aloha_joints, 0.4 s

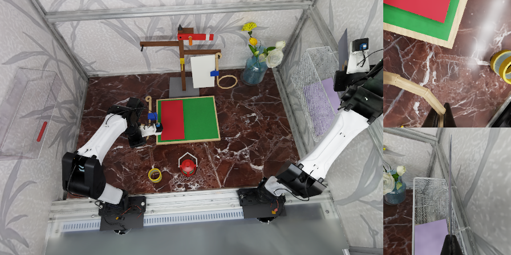R joints -45 82 111 -54 -21 -32, 311 -527 460, 86 -34 -39, -20 -92 35, 3. L joints -18 89 69 -70 4 55, 247 212 118, -3 -6 -100, -96 -28 5, 8. Camera -135 4 987, 45 -2 -89, -7 -100 -1
[-0.311, 1.550, 1.202, -1.228, 0.072, 0.967, 0.08, -0.778, 1.433, 1.938, -0.947, -0.368, -0.555, 0.03]

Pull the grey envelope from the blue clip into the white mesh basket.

[-0.140, 1.511, 1.107, -1.177, 0.006, 1.153, 0.00, -0.787, 1.409, 1.937, -0.915, -0.412, -0.567, 0.42]
